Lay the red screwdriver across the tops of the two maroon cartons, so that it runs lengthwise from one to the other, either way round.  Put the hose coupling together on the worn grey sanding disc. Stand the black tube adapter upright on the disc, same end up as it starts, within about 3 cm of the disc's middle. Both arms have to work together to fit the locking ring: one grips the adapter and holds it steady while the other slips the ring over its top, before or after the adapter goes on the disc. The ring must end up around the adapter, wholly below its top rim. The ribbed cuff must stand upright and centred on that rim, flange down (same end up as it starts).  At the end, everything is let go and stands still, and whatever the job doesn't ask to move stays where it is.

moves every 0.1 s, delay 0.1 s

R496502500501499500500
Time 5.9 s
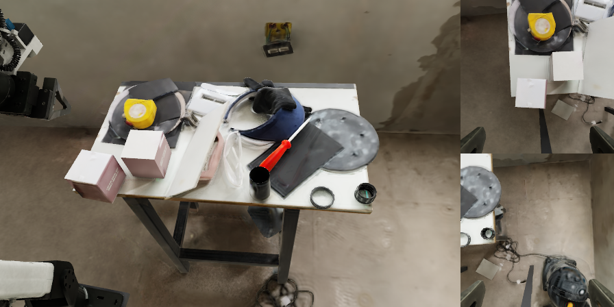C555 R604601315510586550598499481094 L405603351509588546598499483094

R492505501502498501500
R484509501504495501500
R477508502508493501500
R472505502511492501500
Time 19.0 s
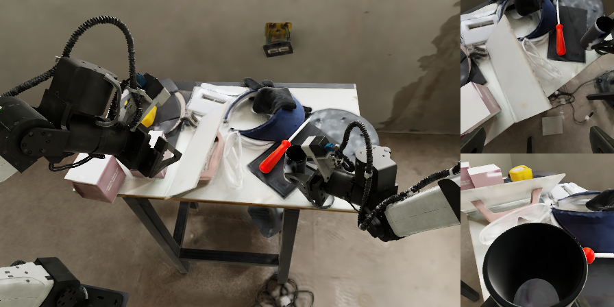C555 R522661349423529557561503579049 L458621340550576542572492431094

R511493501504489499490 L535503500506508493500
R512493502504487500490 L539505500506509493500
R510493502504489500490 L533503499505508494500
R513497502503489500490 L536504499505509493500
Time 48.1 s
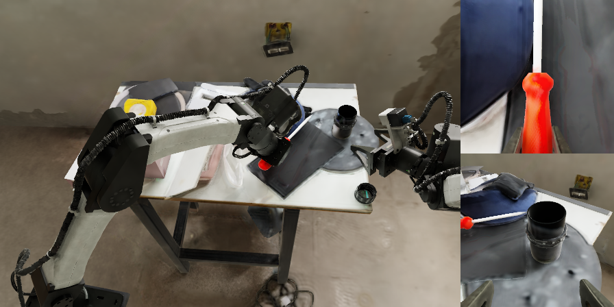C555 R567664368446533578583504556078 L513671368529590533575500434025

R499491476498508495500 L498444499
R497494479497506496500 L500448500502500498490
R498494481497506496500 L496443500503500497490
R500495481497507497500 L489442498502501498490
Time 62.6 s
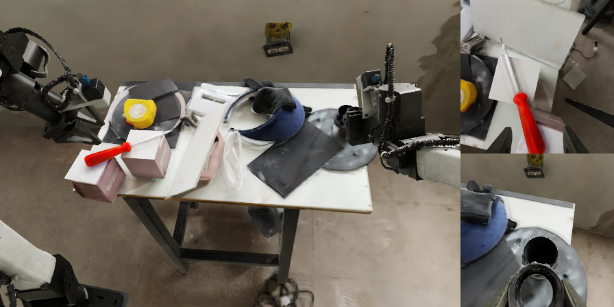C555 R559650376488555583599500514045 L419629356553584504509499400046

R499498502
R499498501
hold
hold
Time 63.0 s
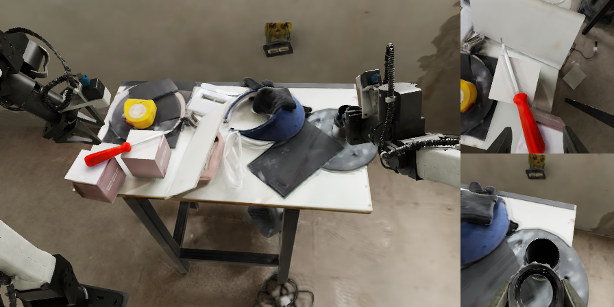C555 R559649376487554583599500515045 L419629356553584504509499400046

hold
hold
R500500507
R501501513
R501503522
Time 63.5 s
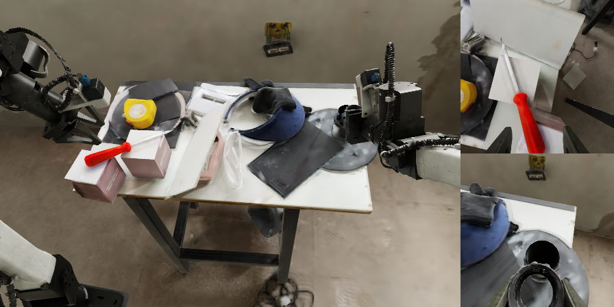C555 R559649377487553584599500515045 L419629356553584504509499400046

R501506523
R501507518
R501507513
R500507510497500500500
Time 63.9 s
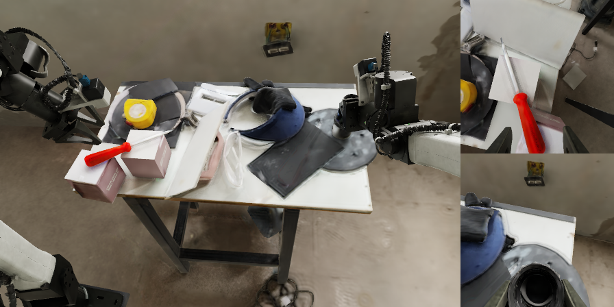C555 R559649385487552585599500515045 L419629356553584504509499400046

R500507506497500499500
R500509501496500499500
R501511496495500499500
R501514496495500499500
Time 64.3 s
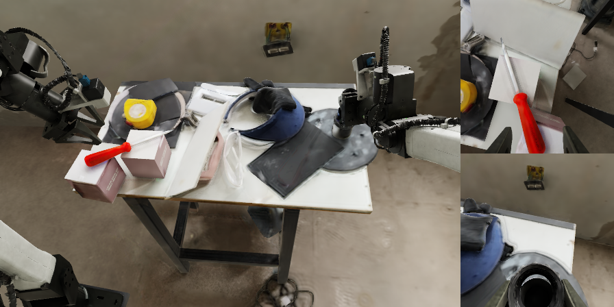C555 R559648389487550586599500515045 L419629356553584504509499400046

R501517496495500499500
R501519496495500499500
R501520496495500499500
R501519495496500500500
R501518495497500500500
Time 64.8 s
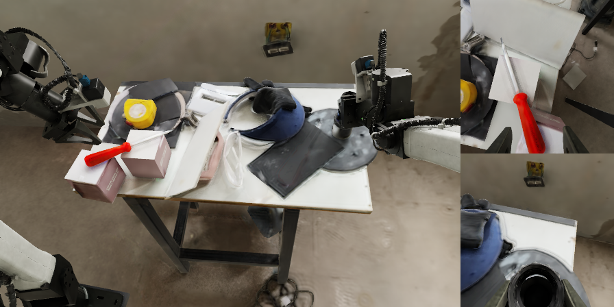C555 R559650389487552584599500515045 L419629356553584504509499400046

R501515495
R500515495
R500515494497500499500
R501516493496500499500
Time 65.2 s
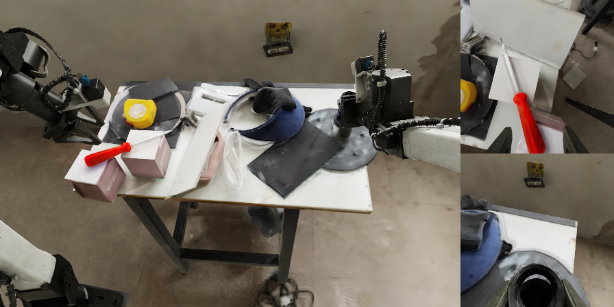C555 R559651389487551585599500515045 L419629356553585504509499400046

R501516493496500499500
R501516493496500499500
R501515493496500499500
R500512494497500500500
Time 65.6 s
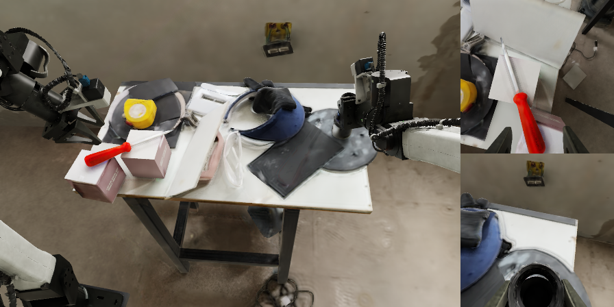C555 R559652389487552584599500515045 L419629356553585504509499400046

R500506497
hold
R500502499
hold
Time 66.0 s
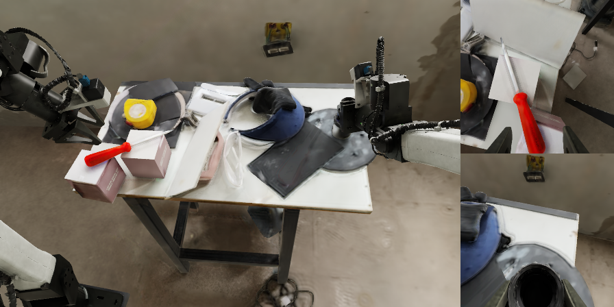C555 R559654388487553584599500515045 L419629356553585504509499400046

hold
hold
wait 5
R500501499499500500525
R500501499499500500525
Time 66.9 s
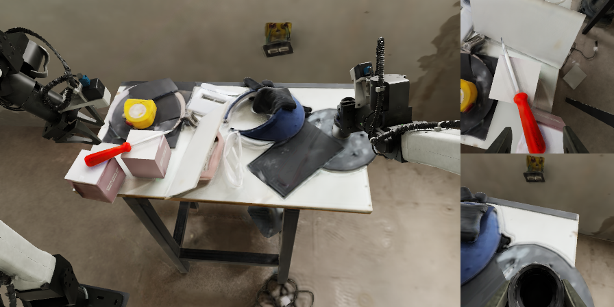C555 R559654388487553584599500515049 L419629356553585504509499400046

R500501499499500500516
hold
hold
hold
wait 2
